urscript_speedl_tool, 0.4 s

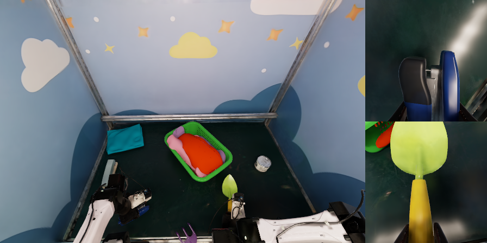R 200 754 186, 6 79 61, 99 5 -16, 27. L -223 790 212, 21 97 10, 52 -3 -85, 50. Camera 849, -1 71 70, 100 1 0

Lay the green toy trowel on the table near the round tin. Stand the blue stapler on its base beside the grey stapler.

speedl(in_tool([0.098, 0.058, 0.037, -0.07, 0.19, 0.16]), a=5) # right
rq_move(255) # right
speedl(in_tool([0.101, 0.040, 0.033, -0.09, -0.02, 0.31]), a=5) # left
rq_move(236) # left
